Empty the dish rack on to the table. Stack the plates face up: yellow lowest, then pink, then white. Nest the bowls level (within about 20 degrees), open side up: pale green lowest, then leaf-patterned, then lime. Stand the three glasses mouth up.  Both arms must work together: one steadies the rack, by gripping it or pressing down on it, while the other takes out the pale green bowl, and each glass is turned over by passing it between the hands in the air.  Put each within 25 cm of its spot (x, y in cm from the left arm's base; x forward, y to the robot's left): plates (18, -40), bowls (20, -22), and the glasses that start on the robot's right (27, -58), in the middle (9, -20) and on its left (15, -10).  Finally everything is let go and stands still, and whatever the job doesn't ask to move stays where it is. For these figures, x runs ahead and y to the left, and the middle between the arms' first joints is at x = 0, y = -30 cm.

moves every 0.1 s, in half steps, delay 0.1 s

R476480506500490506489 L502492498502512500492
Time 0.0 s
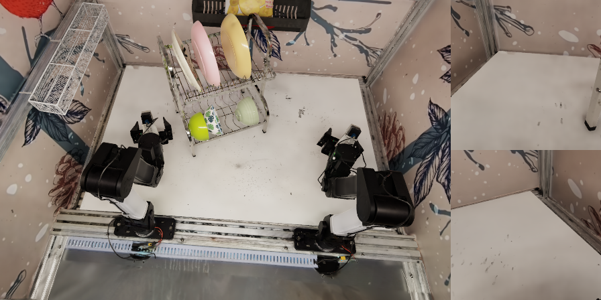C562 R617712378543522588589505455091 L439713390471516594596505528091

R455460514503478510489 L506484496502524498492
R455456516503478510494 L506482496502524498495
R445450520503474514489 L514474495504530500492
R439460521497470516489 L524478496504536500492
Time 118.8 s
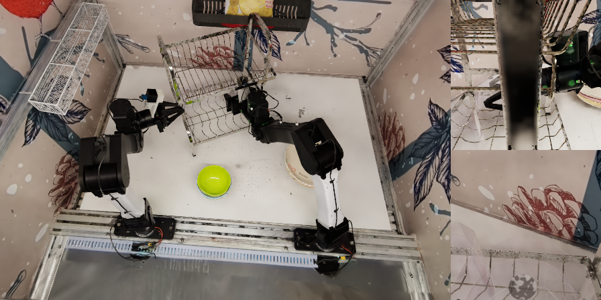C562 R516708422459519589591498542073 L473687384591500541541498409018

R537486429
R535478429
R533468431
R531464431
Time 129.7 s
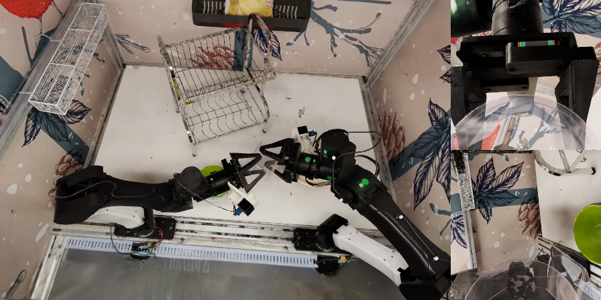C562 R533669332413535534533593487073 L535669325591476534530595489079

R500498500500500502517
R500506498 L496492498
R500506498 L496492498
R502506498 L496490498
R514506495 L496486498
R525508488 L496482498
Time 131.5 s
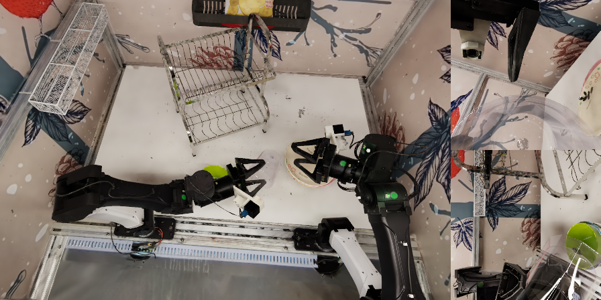C562 R552662330415530543533594498090 L538680323591499541517592465079

R497532488484496497500 L515530509449486510490
R499524490486498497500 L517538507447486512490
R499518492490500499500 L516542505445486514490
R500514494492500499500 L516542505445486516490
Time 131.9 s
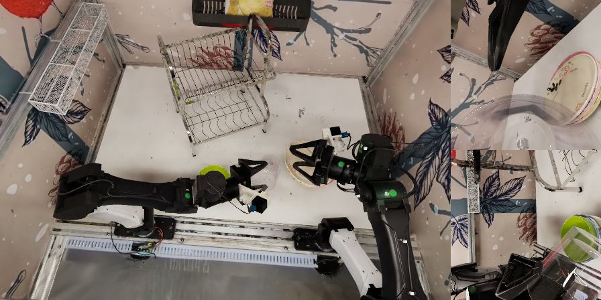C562 R552665329415534540534594494090 L540687323588518544512582444079

R500508498 L514538505447486516490
R502506500 L514536503447486516490
R502504502 L514536501445488516490
R502502502 L514538499445488516490
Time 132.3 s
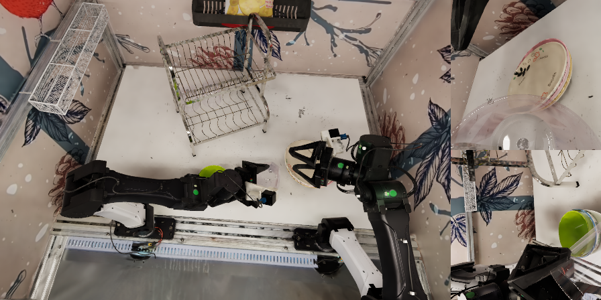C562 R552666328415535539534594492090 L542693323583535543509568427079

L514538499445490516490
L512540501445488516490
L512540501445488518490
L512538499445490518490
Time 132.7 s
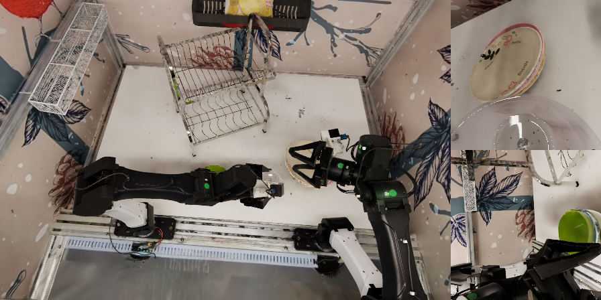C562 R552666328415535539535593492090 L544700322577554536508547412079

L514538497445490518490
L512538497445490518490
L510542493449492516490
L507546491451494516490
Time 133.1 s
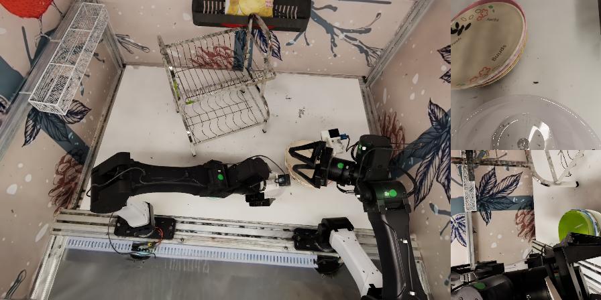C562 R552666328415535539535593492090 L548708322568570523510522403079

L505548492459494513490
L506550494465496513490
L504552494477498508490
L502554498484500503490
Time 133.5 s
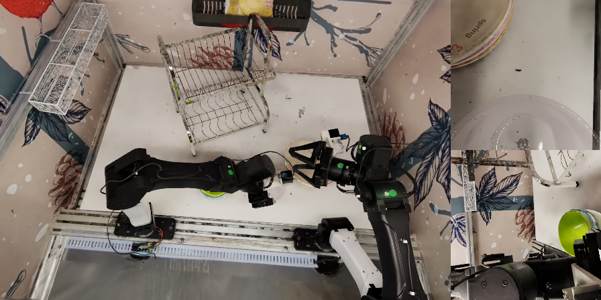C562 R552666328415535539535593492090 L548716321562577514513507401079

L502548500492500499490
L500548502
L500542502
L502534504
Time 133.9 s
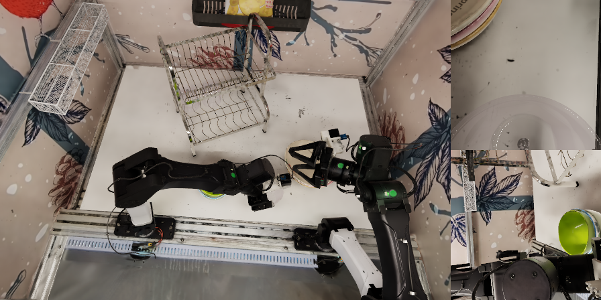C562 R552666328415535539535593492090 L548724320561579511513503401079

L502524504
L500518504
L498514502498500498514
L496514502496500500513
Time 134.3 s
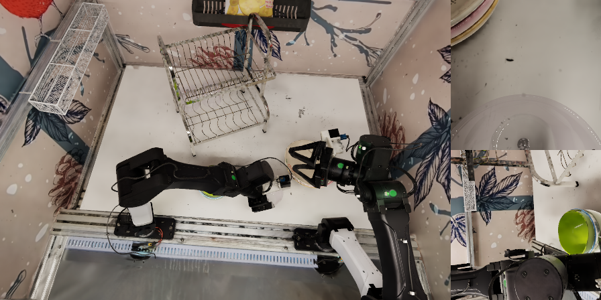C562 R552666328415535539535593492090 L549726320563577511514504401079

L494514502496502502512
L486522499495502508500
L480526500495502510500
L480528500495500512500
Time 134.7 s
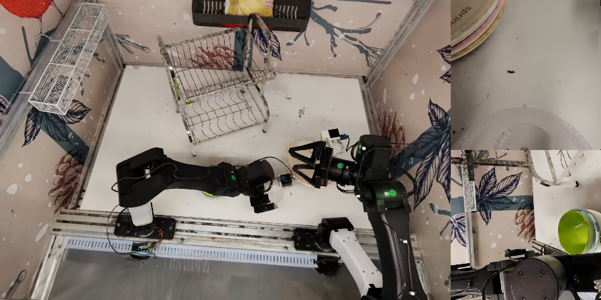C562 R552666328415535539535593492090 L551724321566574511514503401090

L474516498497500512500
L467504495497502510500
L461482493497502510500
L459462493498502506500
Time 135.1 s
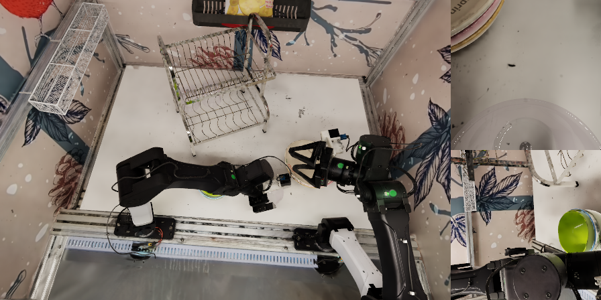C562 R552666328415535539535593492090 L549725321563577510514502401090

L463456493
L469454492
L471466494
L473470494
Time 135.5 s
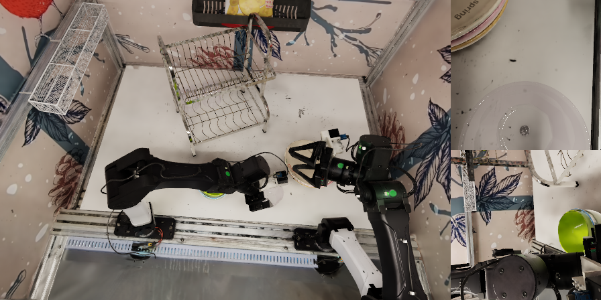C562 R552666328415535539535593492090 L545719320563577510514501401090

L478468498
L482464497
L486462499
L488462499
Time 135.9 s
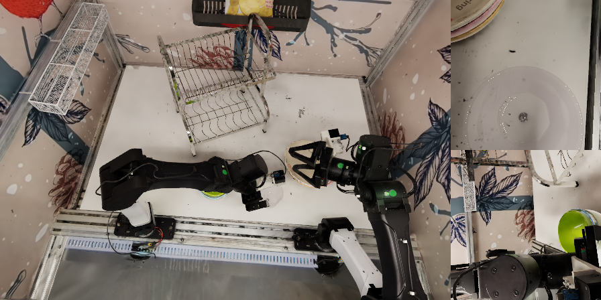C562 R552666328415535539535593492090 L543717320562578510514501401090

L488462499
L490466499
L492470499
L494476498
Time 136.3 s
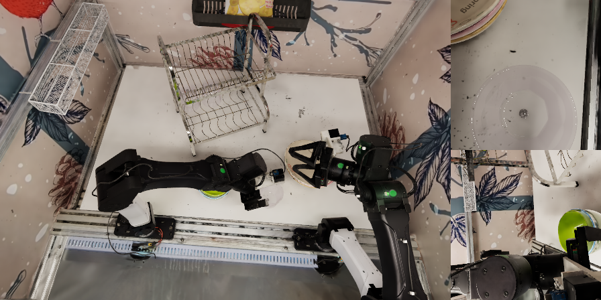C562 R552666328415535539535593492090 L542715320562578510514501401090

L496478498
L496478498
L496478500
L498480500
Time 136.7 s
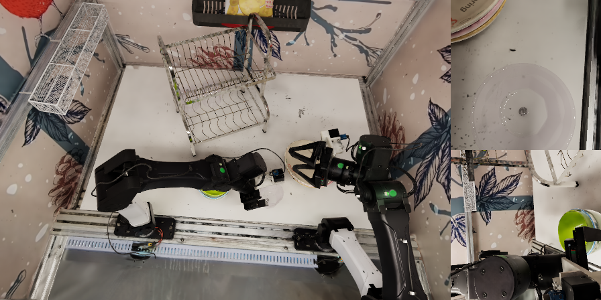C562 R552666328415535539535593492090 L541714320562578510514501401090

L498486500
L498496500
hold
hold
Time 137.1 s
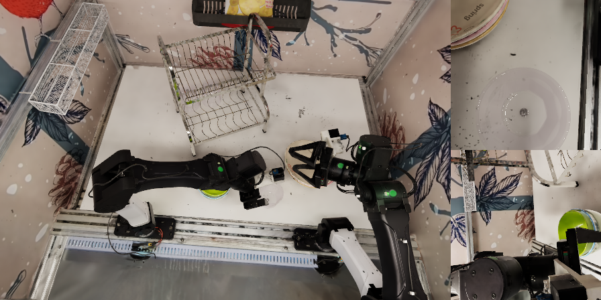C562 R552666328415535539535593492090 L541712320562578510513502401090

hold
hold
R488514523511500493500 L492490501512502495500
R475526544523500486500 L484480501523504490500
R467536565533502479500 L476470502537504487500
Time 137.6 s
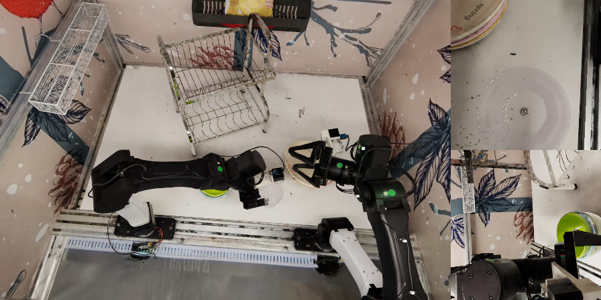C562 R550669330415537538538593495090 L540710320564576511512504401090

R466532581540506477500 L472470506545504484500
R469524593550510476500 L476470506549506482500
R467520595556508476500 L479472510553506482500
R480502572547508484500 L489480513541502487500
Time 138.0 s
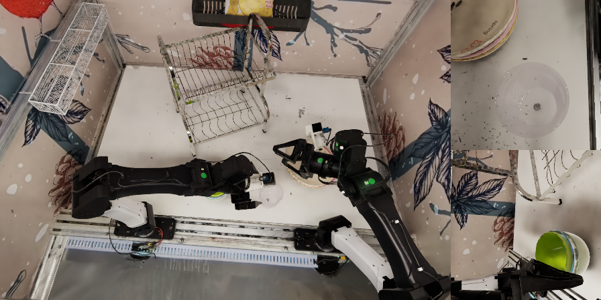C562 R544679340420542543550587507090 L535705320570567523509524403090

R478498572549506484500 L491476513541502485500
R474498572553506482500 L489472513545504482500
R476494556545502486500 L489482509537502487500
R475500562547504484500 L489472507541504485500
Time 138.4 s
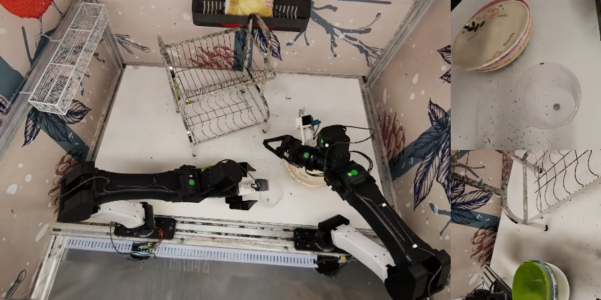C562 R541683348424542549557580519090 L532702321575559531508539408090

R473504570549504482500 L491466509543504481500
R474492558545502486500 L489478507537502485500
R471494562547502484500 L489472507539502483500
R469494569551502482500 L489464507543502481500
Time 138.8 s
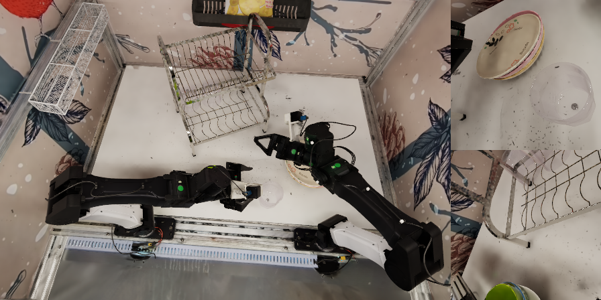C562 R537689358429543556566568531090 L529698321580546538508555417090

R470490558545502486500 L490474507537502483500
R471498562547502484500 L487468507539502481500
R469494567551502484500 L487462507542502479500
R472486556545502488500 L488470503535502483500
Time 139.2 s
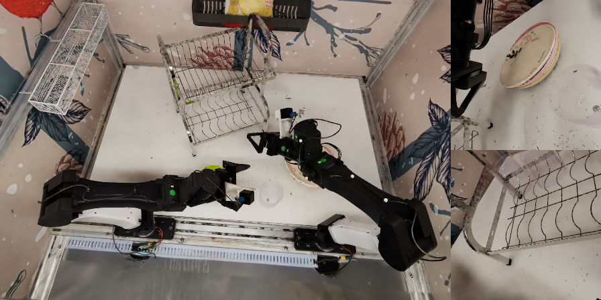C562 R532695367433541563573554542090 L526694322584533543509569428090

R469490561547502486500 L488464503539502481500
R467486567553502486500 L486458503542504479500
R470482556545502488500 L488470501535502483500
R467482561547502488500 L484464501539504481500
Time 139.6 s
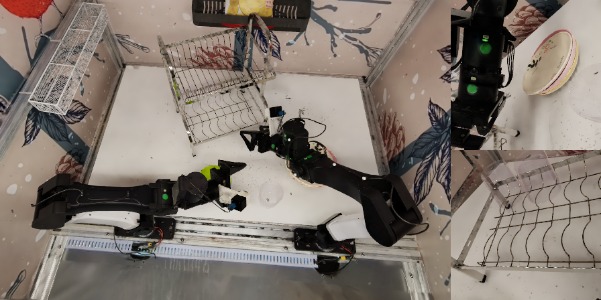C562 R528701374437539567577540549090 L524691322587521544511579440090

R463470569553500488500 L484456503542504477500
R467462561548500492500 L484468501535504481500
R463466563548500492500 L484462501536504479500
R463460563550502492500 L484458499536506479500
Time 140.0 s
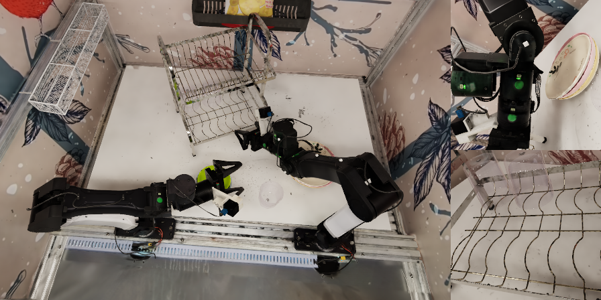C562 R525708382440535572580523555090 L521686323589506544516589456090

R462458559546500494500 L484466499533506481500
R466464553540502495500 L486468497531506482500
R472460546538502497500 L488468495527506484500
R471458544536502499500 L487474493525506484500
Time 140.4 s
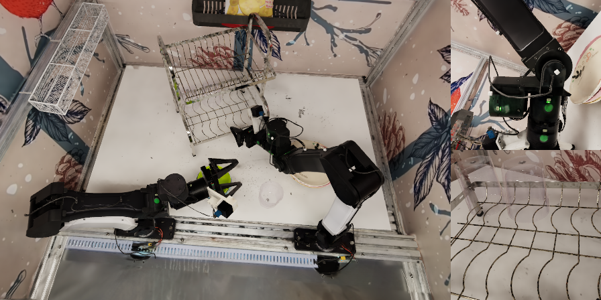C562 R521710389442529576581508558090 L519682324590494542521593470090

R473464538532500500500 L487476493521506484500
R476462532528500502500 L492482495517506487500
R480458524522500504500 L490484495517506489500
R483454515519502507500 L490482495517506489500
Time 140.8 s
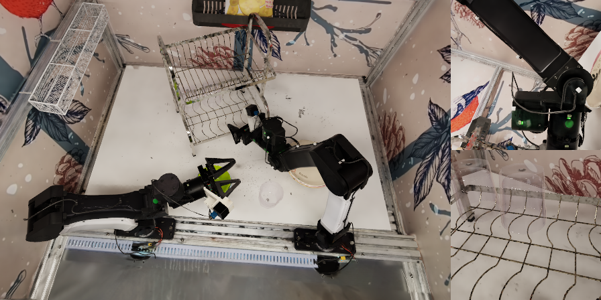C562 R519711393443525578581500559090 L518679324591486539524595479090

R487454511515502507500 L487482493517506489500
R487458511513502509500 L487482493517506489500
R487460511511500509500 L487486493515506489500
R487460509511500509500 L491492493511504491500
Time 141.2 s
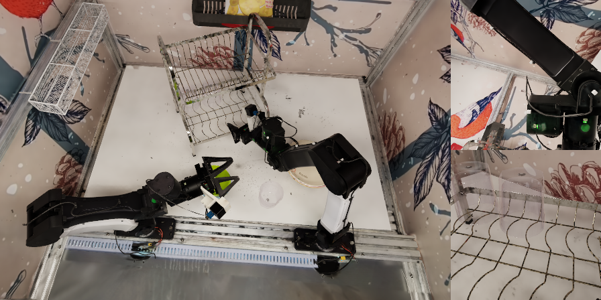C562 R518710393443523579581498559090 L516676324591480537527595485090

R489466507509500507500 L495498492506504494500
R492480503504500506500 L498500494504502494500
R498490502 L498502496
R500496502 L498504496
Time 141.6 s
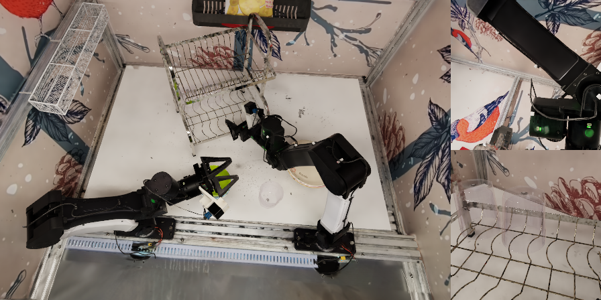C562 R517706394442518580581498559090 L516674323591476535529595489090

L498506496
L498504496
hold
hold
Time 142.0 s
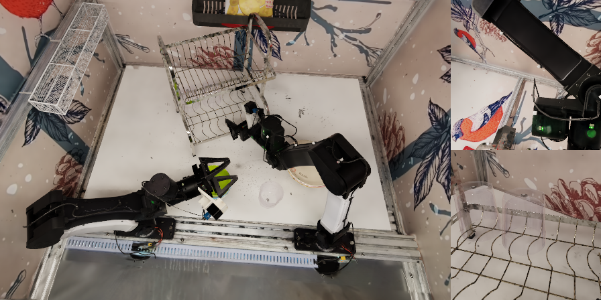C562 R517706394442518580581498559090 L515674323590474534531595490090

hold
L502506500
L502506500
L500504500
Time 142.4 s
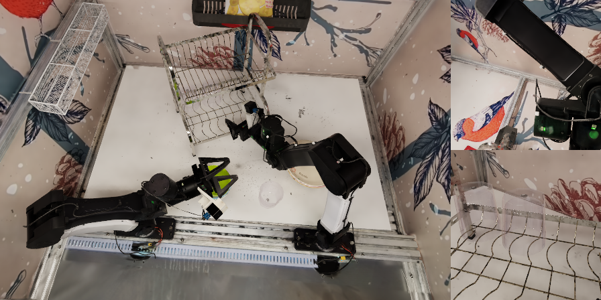C562 R517706394442518580581499559090 L515674323590474534531594490090

hold
hold
hold
R482506523
R463512545
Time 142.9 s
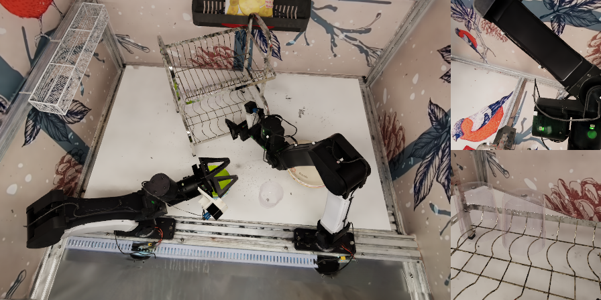C562 R516705395442517580581499559090 L515674323590474534531594489090

R460518549
R456536550496502496500 L502504500
R454544548494500494500 L502504500
R457540541494500494500
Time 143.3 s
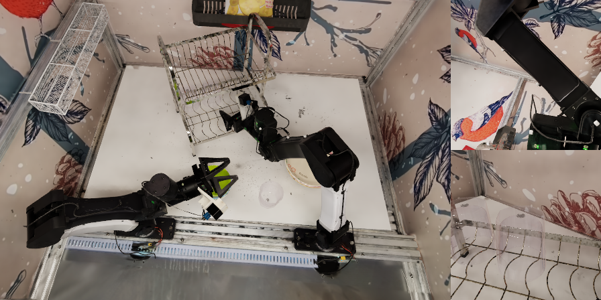C562 R509705405443514581581499558090 L515674323590474534531594489090

R459542543492500495500
R457542545492500495500
R450542556492500495500
R450548554491500493500
